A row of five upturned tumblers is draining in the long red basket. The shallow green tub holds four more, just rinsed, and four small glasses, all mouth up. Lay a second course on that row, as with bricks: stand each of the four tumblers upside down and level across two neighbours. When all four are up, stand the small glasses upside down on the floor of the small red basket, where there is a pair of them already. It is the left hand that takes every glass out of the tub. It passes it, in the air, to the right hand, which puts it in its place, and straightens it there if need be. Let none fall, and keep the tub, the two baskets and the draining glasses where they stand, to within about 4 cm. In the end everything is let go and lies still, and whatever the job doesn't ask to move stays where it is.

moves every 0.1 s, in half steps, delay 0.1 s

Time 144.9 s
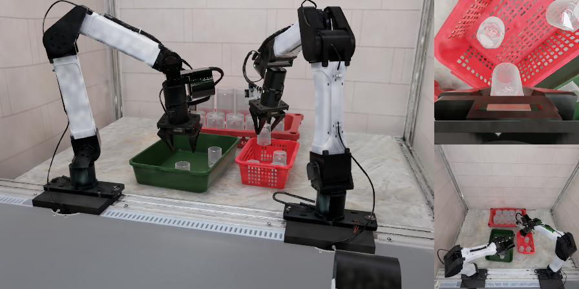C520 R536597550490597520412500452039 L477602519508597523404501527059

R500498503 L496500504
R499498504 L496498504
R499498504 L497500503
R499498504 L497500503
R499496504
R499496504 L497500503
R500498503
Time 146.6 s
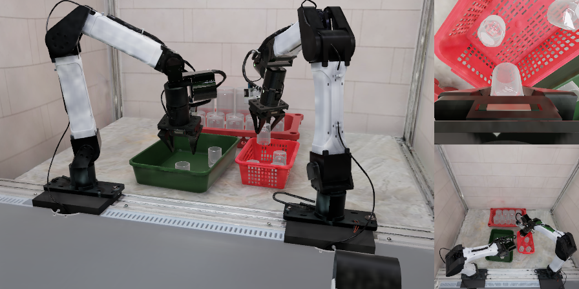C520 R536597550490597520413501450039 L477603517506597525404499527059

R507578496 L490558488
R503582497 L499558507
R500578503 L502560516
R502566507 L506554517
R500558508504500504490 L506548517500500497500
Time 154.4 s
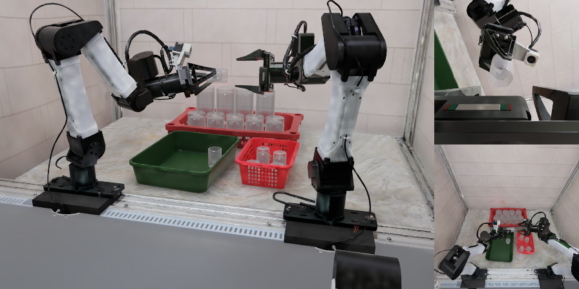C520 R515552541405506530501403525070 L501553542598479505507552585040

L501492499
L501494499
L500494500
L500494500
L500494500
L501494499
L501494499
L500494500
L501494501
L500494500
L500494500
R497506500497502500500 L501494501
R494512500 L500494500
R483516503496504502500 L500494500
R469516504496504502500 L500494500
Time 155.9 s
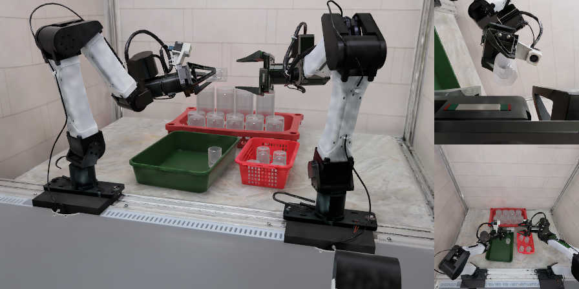C520 R515553540405507529501404527070 L501553541597478505507551585040

R458502510 L500494500
R457494517501504501500 L500494500
R462490522503506503500 L500494500
R474488525503508503500 L501494501
R478484526506508503500 L500494500
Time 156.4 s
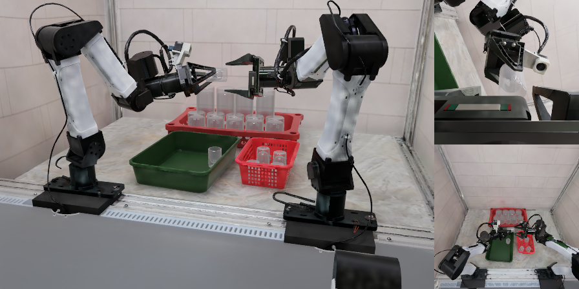C520 R507555539404507528501404529070 L501553541597478505508551586040

R479482525506506503500
R478482523506504503500
R477484522504504501500
R481484520504504501500
R485484519504504501500
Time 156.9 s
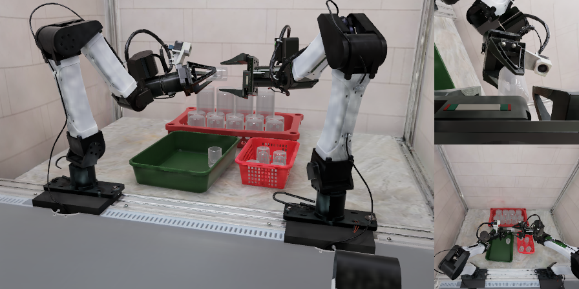C520 R504554540404506529502404528070 L501552541597478504508551586040

R488486519504504501500
R492492517
R495494511
R496494513
R495494511
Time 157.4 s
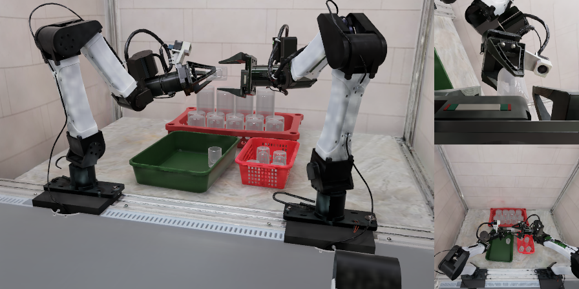C520 R503554540405506529502404527070 L501552541597478504508551586040

R495494511
R495496511
R495496511
R495496511
R495496511
R495496511
R496496510
R497496509
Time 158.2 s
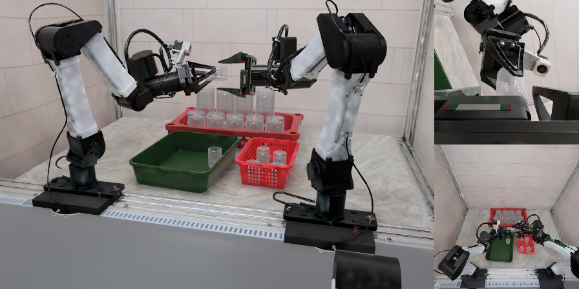C520 R502554541405506530502404527070 L501552541597478504508551586040

R499492507
R499490504
R499492504
R499490504
R499492504
R499492504
R499492504
R499492504
R499492504
R499492501
R499494501
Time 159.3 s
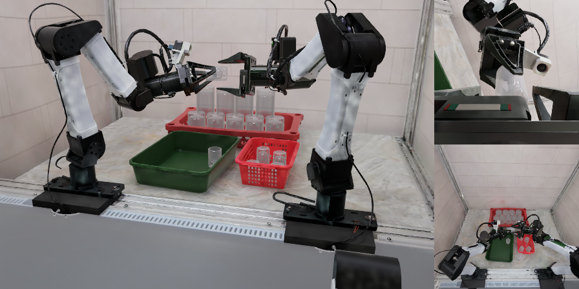C520 R502554541405506531503404527070 L501552541597478504508551586040

R500498500501500499461
R500498500500498500461
R500498500500500500480
R499502499499498499492
R499502499499498499492
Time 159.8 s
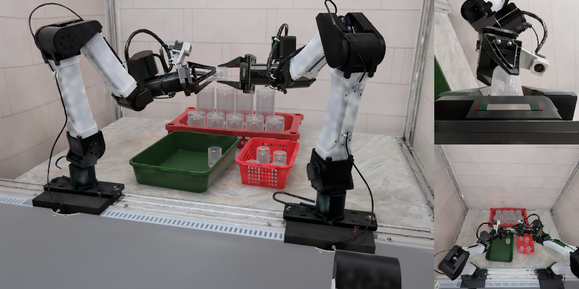C520 R502553542405505531503403526040 L501552541597478504508551586040

R500502497499498499492
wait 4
R503496497503498500490 L496508499497500503528
R505490494506498500490 L490518496495502506528
R522492491 L467520500495502506518
R535496489506498500490 L448526503493502507500
R539488488508496497490 L445540503495502511500
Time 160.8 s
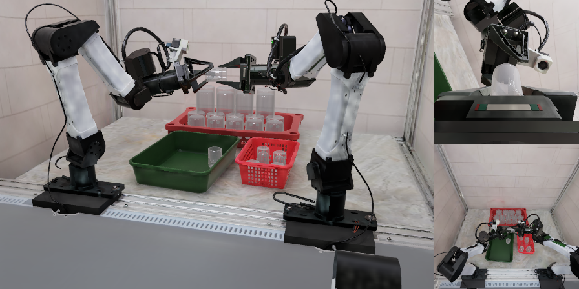C520 R503553541405506530503404527040 L498550542597477505508550586066

R539482488514496494490 L455546498495506514500
R529496484514490483490 L482558496504510525500
R524510484515486473490 L499570499509510534500
R525530488516486460490 L511592497514512543492
R528552491513486452490 L514604500517512549492
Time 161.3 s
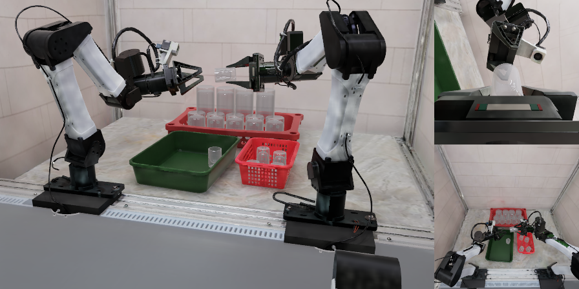C520 R509553542405513528493403523040 L492555543599485503504545589065

R529566486510484449490 L516620504517510555495
R529578484506484447490 L513632504514508558500
R525568479502488460490 L508610500508506546500
R528566477503488459490 L507616496507508548500
R529560481506486456490 L507626498509506552500
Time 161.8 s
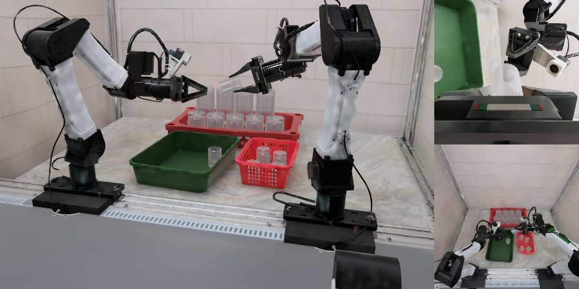C520 R512561542410537522465407514040 L494568545600509500497531595059

R531560485510484452490 L510634498512508558500
R529562484511484447490 L506636497514508560500
R533566479508484445490 L501638496516508562500
R535566481510484443490 L497638494517508560500
R533564482510482443490 L496636493517508560500
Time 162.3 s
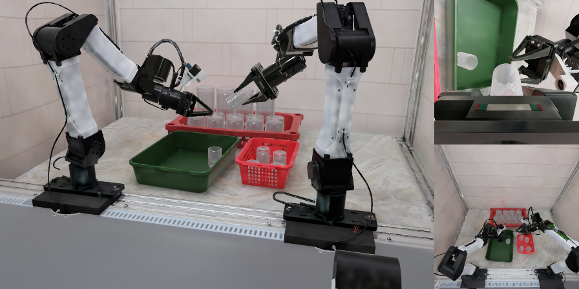C520 R517569541421559520441419507040 L497582547594534500493518598059

R533564482510482443490 L494634495517506560500
R538564483508482442490 L490612496514506552500
R539562485508484442490 L487592496511504544500
R542566482507484440490 L484562496505502530500
R543570480505484442490 L486540495500502517500
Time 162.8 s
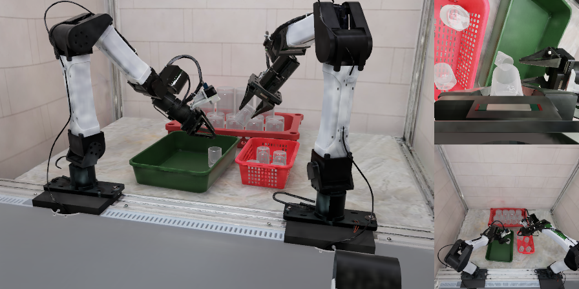C520 R523580540447583518416447493040 L499600548580560505494501600059

R536556482502488458490 L488532492496500513500
R538558483502490455490 L488528489493502510500
R539560485503490453490 L490528488492502509500
R531552485500490462490 L491526486492502509500
R532550486502492463490 L491526486492502509500
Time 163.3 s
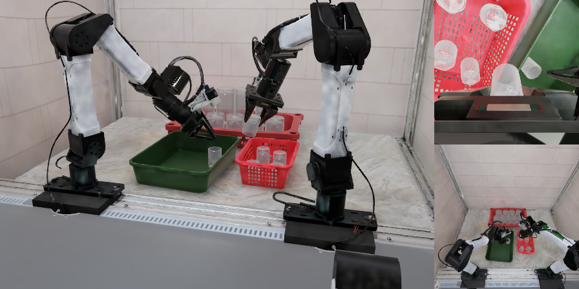C520 R527587539469593521405472484040 L498601549578562507493497600059

R531544491502494466490 L491526486490502507500
R528544488502492466490 L491526486490502507500
R525538488501494470490 L491526486490502507500
R527536489501494473490 L491526486490502507500
R527536489502496474490 L491526486490502507500
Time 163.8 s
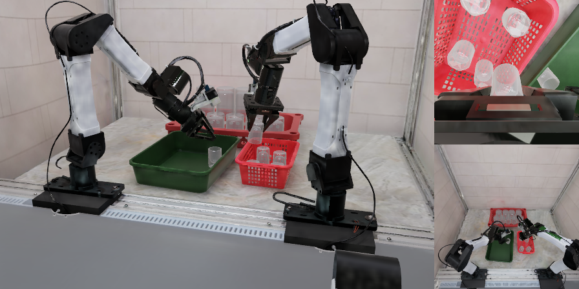C520 R530592539485596523403490478040 L498601549578562507493497600059

R525536488501496476490 L491526486490502507500
R519528485498498482490 L491526486490502507500
R515518487495500487490 L491522486492502506500
R514514488496500493490 L494516489493502504500
R512514487494500495490 L495510490
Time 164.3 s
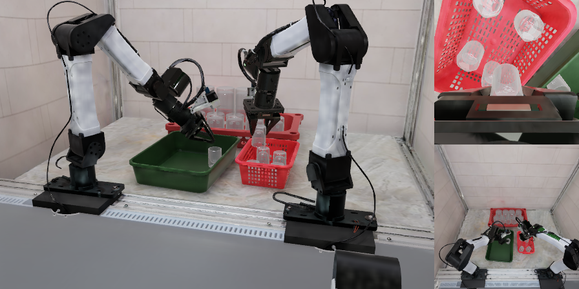C520 R532594538493597525403499477039 L498603549577564506493499600059

R511514486494500495490 L497508492
R511514486494500495490 L497506492
R511514486494500495490 L498506493
R511514486494500495490 L498506493
R511514486494500495490 L498506493
R511514486494500495490 L498506493
R510512487496500496490 L498506493
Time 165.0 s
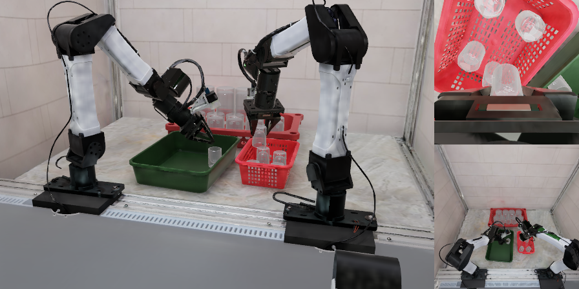C520 R532595538494597525403500477039 L497604549576565505493500600059

R507508490 L498504493
R503504494 L498504493
R503502494 L497504494
R503502494 L497504494
R503502494 L497504494
R503502494 L498504496
R503502494 L497504494
R501502496 L497504494
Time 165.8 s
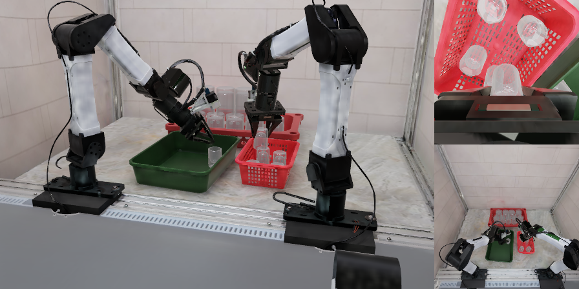C520 R533596537495597523403501477039 L497604548576565505493501600059

L498504496
L498504496
L498504496
R501506499 L498510496
R501514499 L500518494497500503500
R501532499497500500490 L503532494
R500546503499498501490 L507540493
R499558507 L513546495
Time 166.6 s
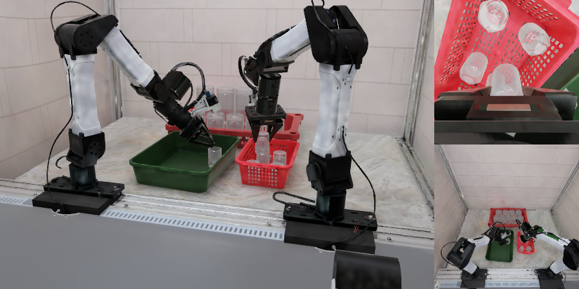C520 R534599535496598521403501477039 L497607547575566503494503600059

R497568509 L518546501
R495568514 L520540508506496497500
R492564517504500504490 L520536514506494497500
R491554521506500505490 L516522515507494496500
R492544520506502505490 L513512515507494496500
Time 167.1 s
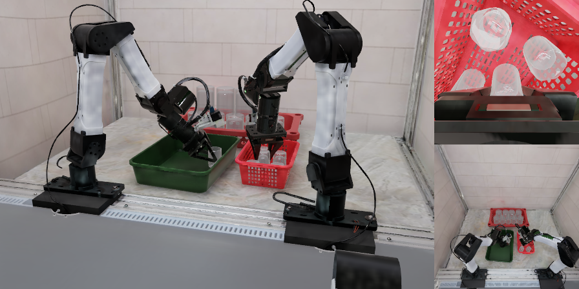C520 R535613534498598518403502476039 L499618545574568500495505600059

R492526520506502505490 L509502514507496496500
R492520514506502505490 L506498511506496497500
R495512511 L506492511506496497500
R496506510503502503490 L507486513507498496500
R497506509 L507486513507498496500
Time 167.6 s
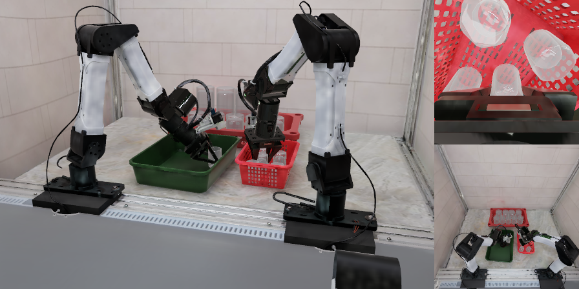C520 R534615536496598521403502476039 L501619546575567501495504600059

R497508509 L507486513507498496500
R497508506500502503514 L507486513507498496472
R497508506500502503511 L507486513505498494472
R499508504499502501507 L507486513504498496486
R500508503 L506488511504498496492
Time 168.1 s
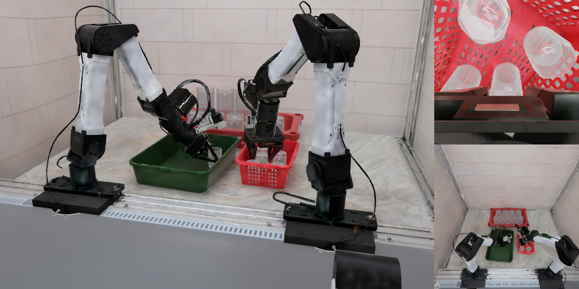C520 R533615537496597523403502476050 L501619546575566501495503600039

R500508503 L507488510506498497492
R500508503 L507486510506498497492
R500508503 L507486510504498496490
R500498503 L509474514507498493490
R499490504500502503500 L510462512508498491490
R499456499 L506430511510498490490
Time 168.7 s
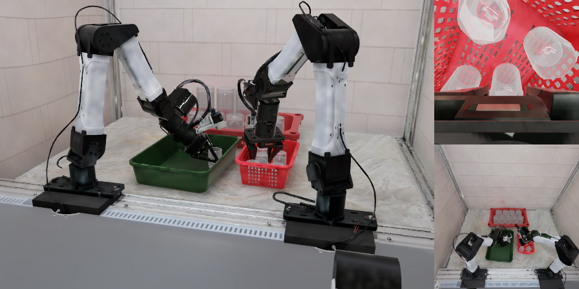C520 R533615536496597522403502476050 L501619546575566501495503600040

R498426493 L505398510508498488490
R498390493 L503366511501492490490
R498368493504504504500 L503354511490486493490
R501390490 L503378511476478499490
R502424483 L499410507462472505490
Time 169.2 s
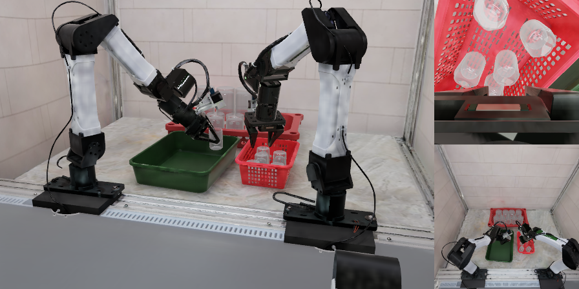C520 R533600537495597525403501476050 L502601547577563504492503600039

R505466477496504504500 L496452504452470510490
R501486479497506511500 L494472503447468513490
R493478490509510525500 L500474506448466511490
R486470500518514536500 L504472507448466509490
R478458512527518545520 L506466508449466507490
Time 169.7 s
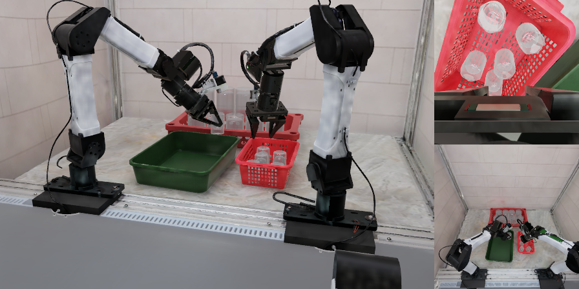C520 R533595534493597524403499476050 L502592548573568500477525594039

R474450522531520549520 L506462508449464507490
R470446526533520553511 L506460511449464507490
R468444528534518554500 L505462510449464507490
R467442529536518556500 L505462510449464507490
R467440529536518556500 L503464508449464507490
